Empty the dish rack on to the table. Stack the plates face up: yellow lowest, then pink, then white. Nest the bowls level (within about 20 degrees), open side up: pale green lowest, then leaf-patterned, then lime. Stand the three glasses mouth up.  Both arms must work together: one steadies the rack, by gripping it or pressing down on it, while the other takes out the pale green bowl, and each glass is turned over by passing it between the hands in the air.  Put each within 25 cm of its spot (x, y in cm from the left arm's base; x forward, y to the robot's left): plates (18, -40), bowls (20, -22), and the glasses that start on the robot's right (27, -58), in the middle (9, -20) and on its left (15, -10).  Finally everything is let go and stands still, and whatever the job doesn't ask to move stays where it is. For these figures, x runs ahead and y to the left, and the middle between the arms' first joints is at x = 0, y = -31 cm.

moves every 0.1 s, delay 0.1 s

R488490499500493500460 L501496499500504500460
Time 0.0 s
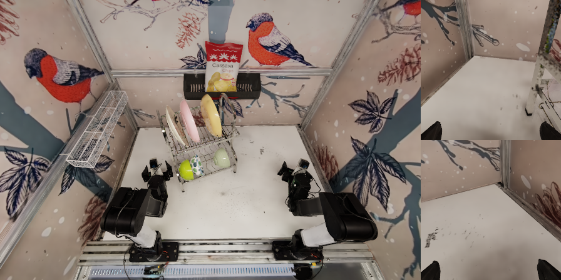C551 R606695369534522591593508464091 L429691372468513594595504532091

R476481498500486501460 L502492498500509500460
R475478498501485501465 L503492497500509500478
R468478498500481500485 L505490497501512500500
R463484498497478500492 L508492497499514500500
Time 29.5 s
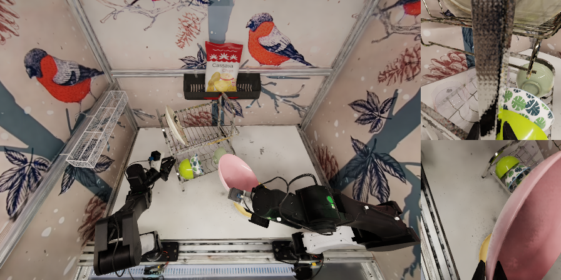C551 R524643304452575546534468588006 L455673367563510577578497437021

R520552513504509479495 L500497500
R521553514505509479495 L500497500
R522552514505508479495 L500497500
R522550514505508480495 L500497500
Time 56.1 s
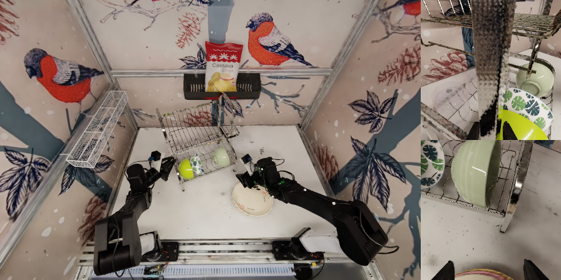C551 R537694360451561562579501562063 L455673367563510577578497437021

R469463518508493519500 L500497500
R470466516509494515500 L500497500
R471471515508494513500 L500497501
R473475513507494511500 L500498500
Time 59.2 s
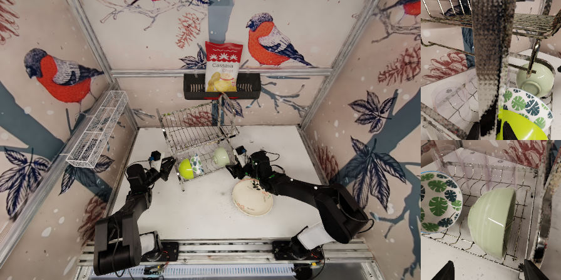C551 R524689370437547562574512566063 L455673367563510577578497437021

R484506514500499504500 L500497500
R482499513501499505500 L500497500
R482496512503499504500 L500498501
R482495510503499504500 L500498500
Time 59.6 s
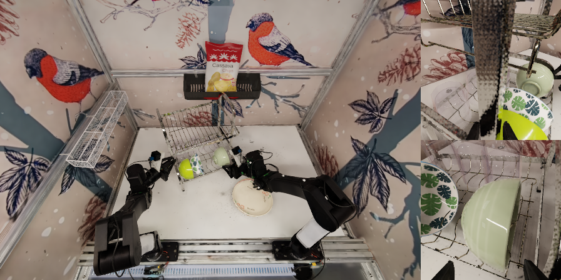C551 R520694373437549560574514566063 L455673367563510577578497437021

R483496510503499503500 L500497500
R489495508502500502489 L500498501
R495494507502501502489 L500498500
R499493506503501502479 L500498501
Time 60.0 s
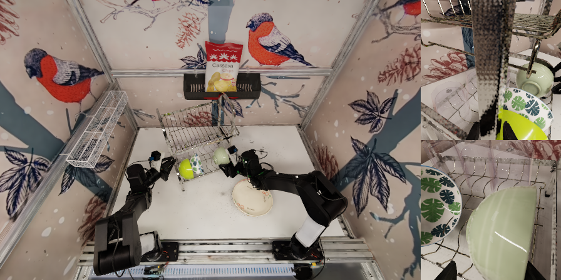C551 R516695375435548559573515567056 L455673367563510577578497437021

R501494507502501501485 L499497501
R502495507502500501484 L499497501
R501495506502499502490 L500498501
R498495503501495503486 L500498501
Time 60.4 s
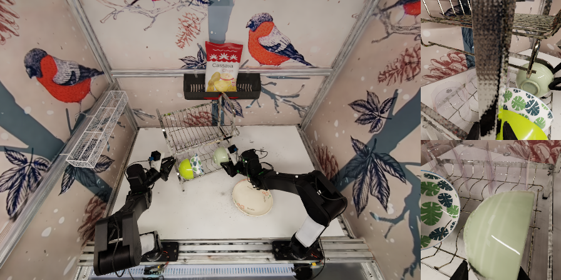C551 R516695376435547560573515566036 L455673367563510577578497437021

R494494500500492504489 L500498501
R491493498499489505483 L500498501
R489492498499487505485 L500498501
R489492498499486506486 L500497501
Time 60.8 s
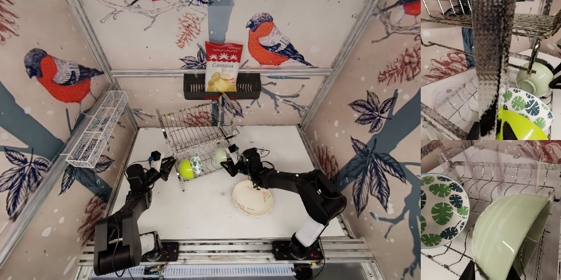C551 R514693375428544554567521572021 L455673367563510577578497437021

R490494496498486506493 L500497501
R490494493498485506492 L500498501
R490494494498485506494 L500498501
R489493493498485506490 L500498501
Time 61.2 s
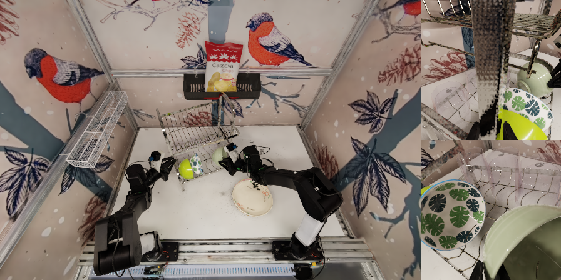C551 R510692374420541544556527578009 L455673367563510577578497437021

R487489490498483507493 L499497501
R486487488498483507495 L499498501
R485485486498482508500 L499498501
R486485486500484507500 L499498501
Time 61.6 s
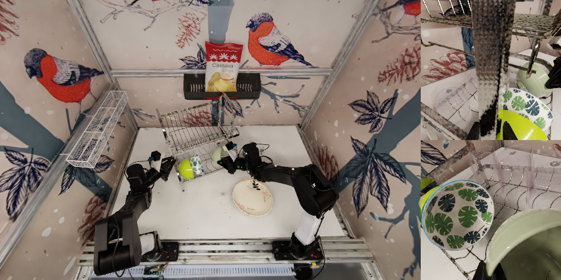C551 R509692374415539535548532582005 L455673367563510577578497437021

R486486486501486506496 L499498501
R486487486502487506496 L499498501
R485483483506487505496 L500498501
R484478481510487503496 L500498501
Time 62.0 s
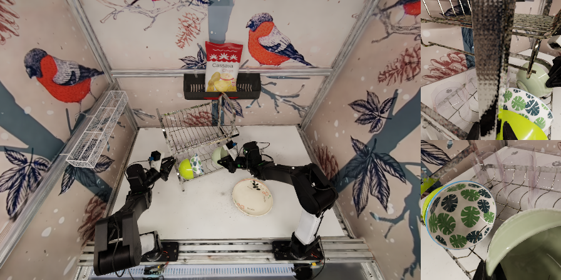C551 R509691374413539532546534582005 L455673367563510577578497437021

R483474479514487502496 L499498501
R482470477517488501496 L499498501
R483470478515489502496 L500498501
R485472480512490504496 L500498501
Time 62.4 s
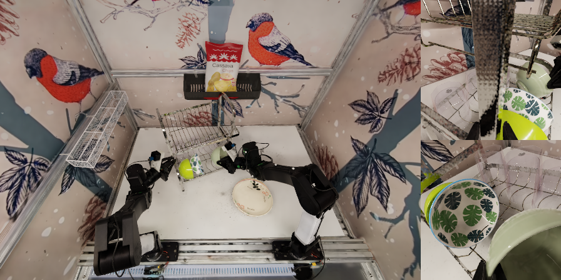C551 R507690372413539531543528586005 L455673367563510577578497437021

R493478487509492504496 L500498500
R499481493507495503496 L500498500
R500481494507495503496 L500498500
R500481494507496503496 L500498500
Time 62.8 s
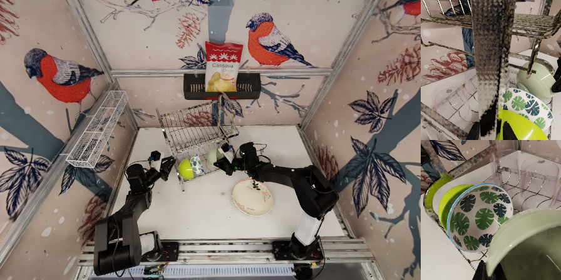C551 R504689370412537528539525589005 L455673367563510577578497437021

R500482495506496504496 L500498500
R500484497505498503496 L500498500
R500489500504499502496 L500498500
R499495502503500501496 L500498500
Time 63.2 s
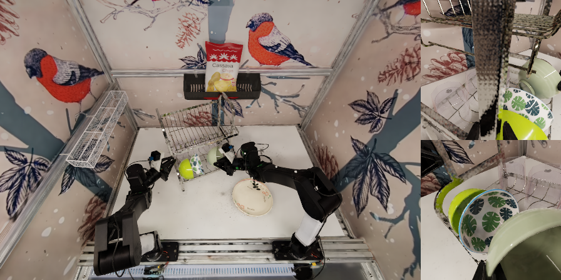C551 R504685368410535526535522591005 L455673367563510577578497437021

R500498503 L500498500
R500499502 L500498500
L500498500
L500498500
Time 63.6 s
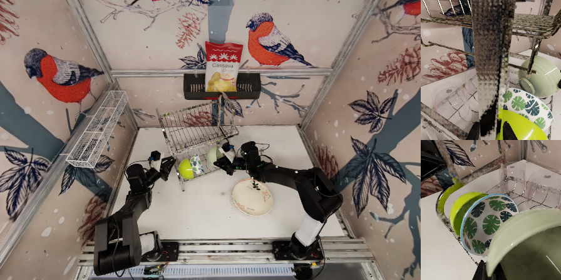C551 R504684368410533526534521592005 L455673367563510577578497437021

L500498500
L500498500
L500498500
L500498500
L500498500
L500498500
L500498500
R500497496507500500496 L500498500
R501493492515500500496 L500498500
R501488486522499498496 L500498500
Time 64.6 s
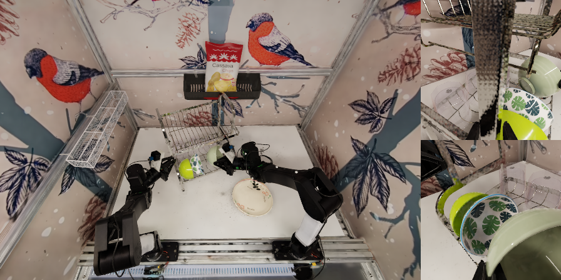C551 R504684367410533527534519592005 L455673367563510577578497437021

R499480482527499497496 L500498500
R496477474522498493496 L500498500
R497481468514500489496 L500498500
R498489464505501484496 L499498500
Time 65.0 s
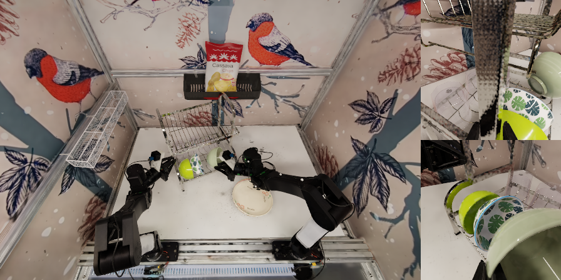C551 R504680360410531531532499595005 L455673367563510577578497437021

R501502461498503480496 L500498500
R505515460494504476496 L499498500
R507520461492505474496 L500498500
R508520462492505473496 L500498500
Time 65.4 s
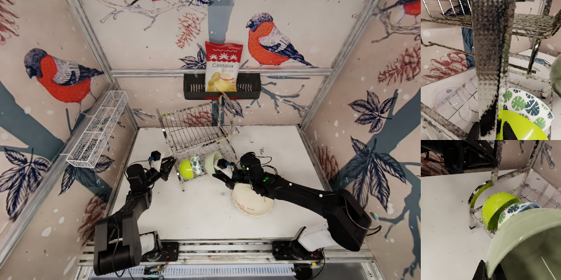C551 R502677345415543530530491595005 L455673367563510577578497437021

R508515463492505473496 L500498500
R509512464493506473496 L499498501
R511512464493506472496 L500498500
R515515464493507471496 L500498500
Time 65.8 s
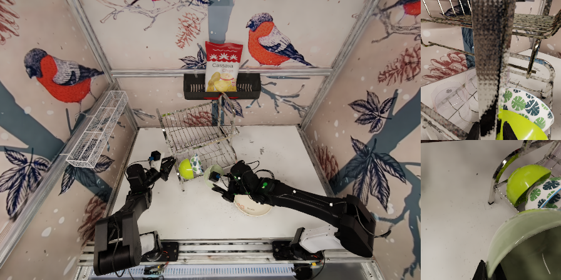C551 R501680331428564526527491596005 L455673367563510577578497437021

R517518465493508470496 L500498500
R518522465492508469496 L499498500
R519526465492508467496 L499498500
R521529464492508466496 L500498500
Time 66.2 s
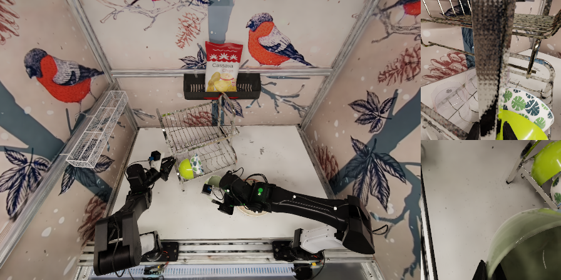C551 R501682318444579522524490596005 L455673367563510577578497437021

R523529463493508465496 L500498500
R524526466494508466496 L500498500
R525522471495508469496 L500498500
R526519478496508472496 L500498500
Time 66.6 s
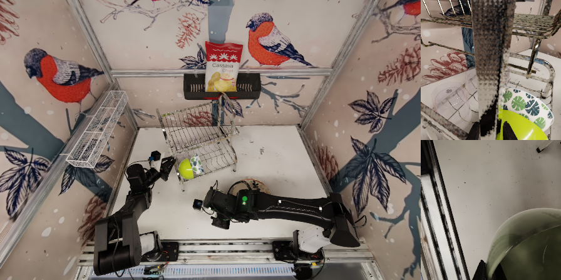C551 R501688305465592516523492597005 L455673367563510577578497437021

R526514488499507477496 L499498501
R525512490500506479496 L500498500
R523511491500505480496 L500498500
R521511490500504481496 L500498500
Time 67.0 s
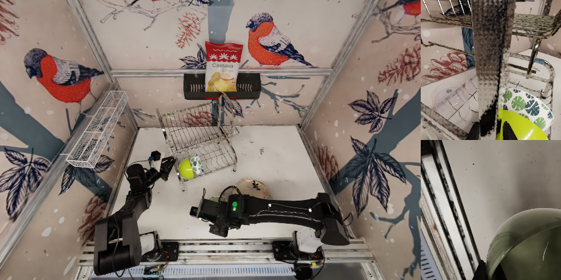C551 R502690299478597513525493597005 L455673367563510577578497437021

R521511491500503481496 L500498500
R522511493501503482496 L500498500
R522510493501503482496 L500498500
R522509493501503482496 L500498500
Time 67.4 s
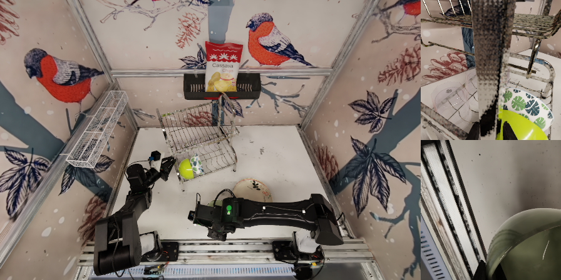C551 R502692296484598511525493597005 L455673367563510577578497437021

R522509493501503482496 L500498500
R522508496501503484496 L500498500
R523507499501502485496 L500498500
R522506501502502486496 L500498500
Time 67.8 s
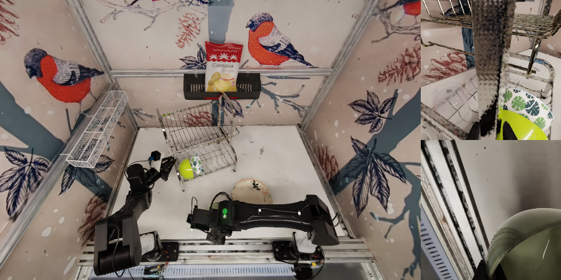C551 R502692293488599510525493596005 L455673367563510577578497437021

R521506501502502486496 L500498500
R521506502502502487496 L500498500
R520506501502502487496 L500498500
R520506501502501488496 L500498501
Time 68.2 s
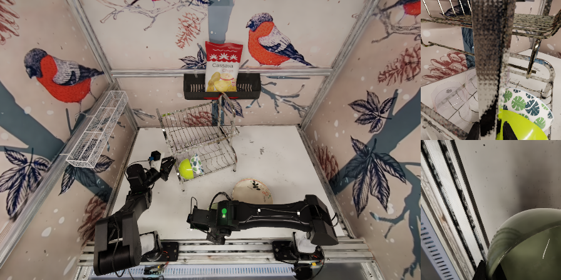C551 R503693293490599510526493596005 L455673367563510577578497437021

R519504501502501489496 L500498500
R516501501501500492496 L500498500
R513500501501500494496 L500498500
R509500500500500496496 L499498501
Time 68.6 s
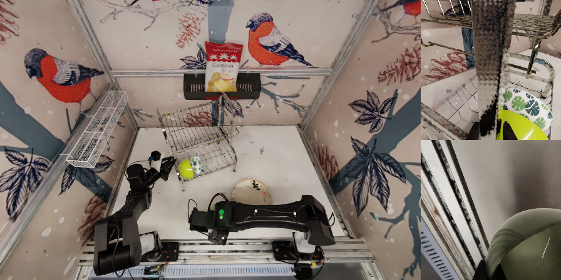C551 R506694293498599512526489596005 L455673367563510577578497437021

R505500500 L500498500
R503500500 L500498500
L500498500
L499498500
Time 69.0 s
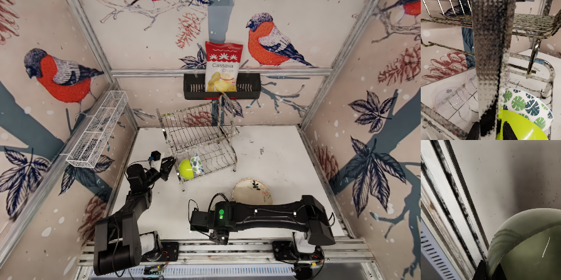C551 R507694294500599512526489596005 L455673367563510577578497437021

L500498500
R499513500 L500498500
R499527500 L500498500
R500538500 L500498500
R501544499 L500498501
R499539500 L500498501
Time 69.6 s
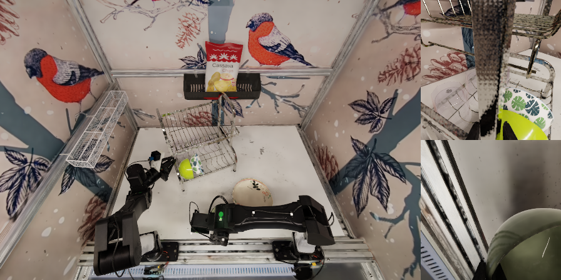C551 R508700293501599512526488596005 L455673367563510577578497437021

R497532500 L500498500
R496520501499500502520 L499498501
R497512501499500502520 L500498500
R500509500499500501515 L500498500
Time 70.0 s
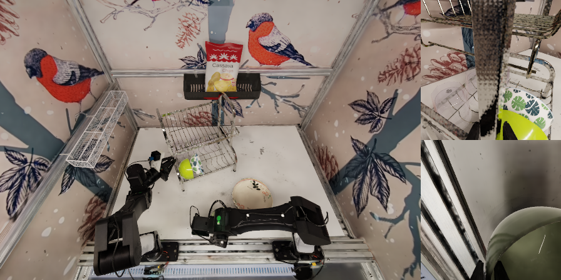C551 R507708293500599512526488596016 L455673367563510577578497437021

R503509498 L500498500
R504509498 L500498500
R505509498 L499498501
R505507498 L500498501
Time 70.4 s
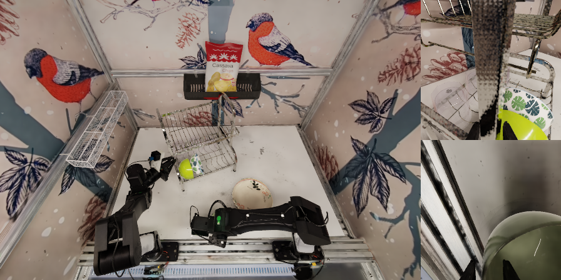C551 R507708294499599512526488596024 L455673367563510577578497437021

R503505498 L500498500
R501491496 L500498500
R500478494 L500498500
R499466493 L500498500
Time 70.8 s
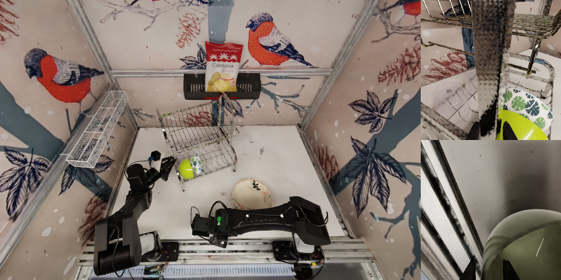C551 R508709293500599512526488596024 L455673367563510577578497437021

R497457493 L500498500
R497462506499501509509 L500498500
R500470520499502516509 L500498500
R500476531499502522500 L500498500
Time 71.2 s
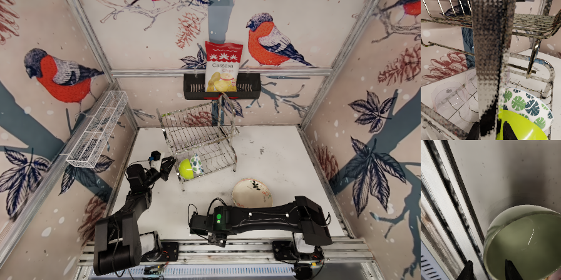C551 R506701294497599512526490596030 L455673367563510577578497437021

R496480539499502526500 L500498501
R488482538499500529500 L500498500
R483482536500498530500 L500498500
R480480536500497532500 L500498500
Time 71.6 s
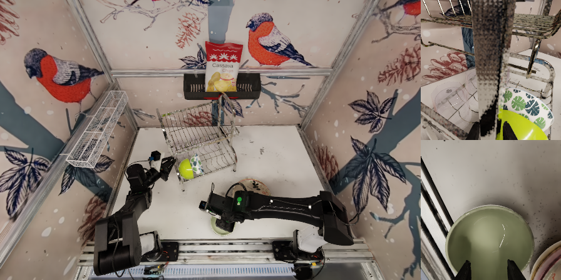C551 R510698306479597511535497594032 L455673367563510577578497437021

R478478537501497533500 L500498500
R477476537501497534500 L500498500
R476474537502497535500 L500498500
R476471537503496536500 L500498500
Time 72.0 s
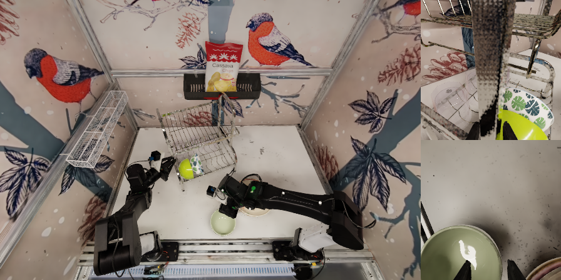C551 R510697319456589511538508592032 L455673367563510577578497437021

R476469537504496536500 L500498500
R476466538504496536500 L500498501
R476464538505496537500 L500498500
R476464538505496537500 L499498501
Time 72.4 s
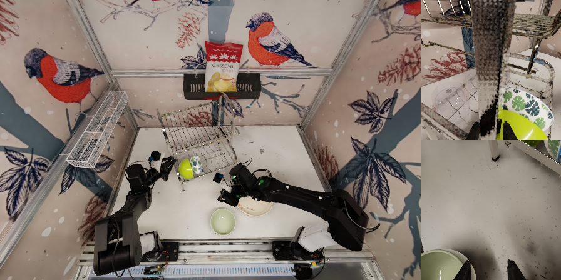C551 R509695331434574512538519590032 L455673367563510577578497437021

R477468538505496535500 L500498500
R475471538504496531500 L500498500
R472471539504496529500 L500498500
R469472535505496523500 L500498501
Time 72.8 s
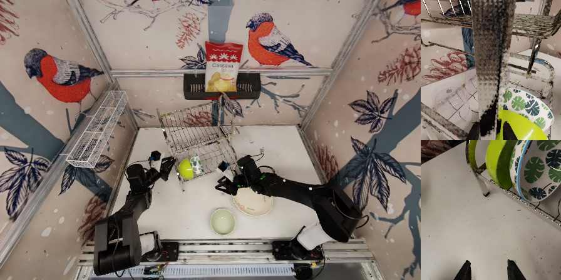C551 R506694344418555514534528590032 L455673367563510577578497437021

R468470532506496518500 L500498501
R469466528508496515500 L499498501
R477467520508497512500 L500498500
R482474516506497509500 L500498500
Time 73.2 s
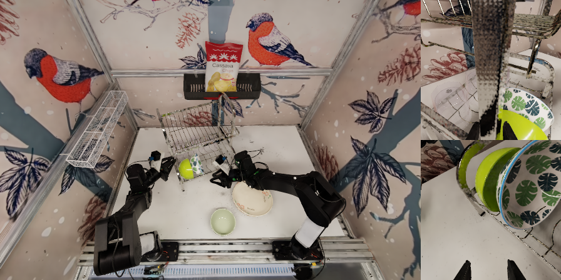C551 R499693352412546514530531590032 L455673367563510577578497437021

R484479514504498508500 L500498500
R483481516504498507500 L500498500
R485482514504498507500 L500498500
R486480513504498506500 L500498500
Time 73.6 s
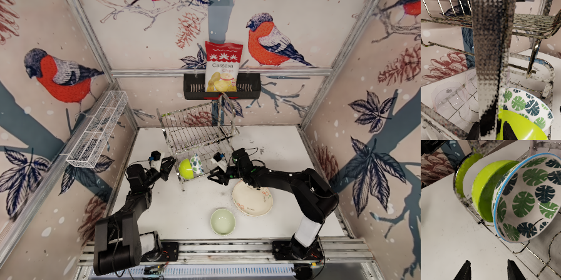C551 R497693356412545514530531590032 L455673367563510577578497437021

R486480512505498507500 L500498500
R486480513504498506500 L500498501
R487482512504498506500 L500498501
R488482509504498506500 L500498501
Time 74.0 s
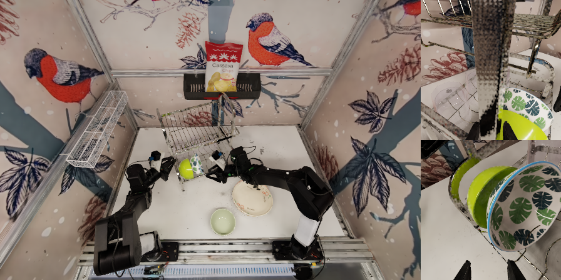C551 R495692358411544514529531591032 L455673367563510577578497437021

R491482506503498506500 L500498500
R492482505503498505500 L500497500
R492482505503498506500 L500498500
R492482505504498505500 L500497500
R492483504503498505500 L500498500
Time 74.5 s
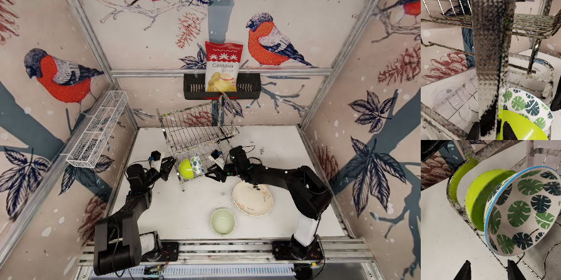C551 R494692359411543514529531591032 L455673367563510577578497437021

R493484504503498505500 L500498500
R495489503503499504500 L500498500
R497494501 L500498500
R499498501 L499498501
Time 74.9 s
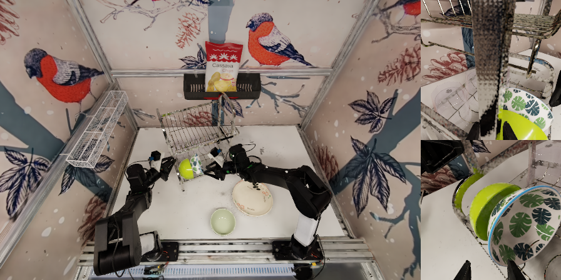C551 R492688360409539514527530592032 L455673367563510577578497437021

L500498501
L500498500
L499498500
L500498501
